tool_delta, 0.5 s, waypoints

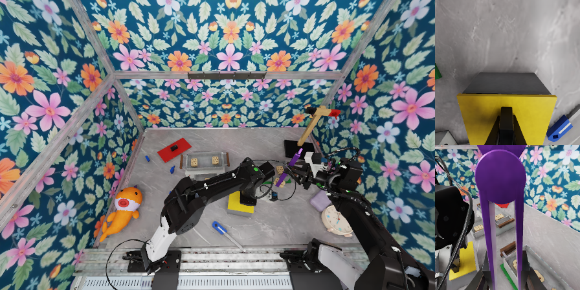R 291 557 339, -82 17 55, 56 0 83, 33. L 137 716 264, 10 99 -2, -18 0 -98, 12. Camera 804, 0 77 63, 100 0 0

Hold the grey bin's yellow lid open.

R500500500500500500494 L506499463501548503494
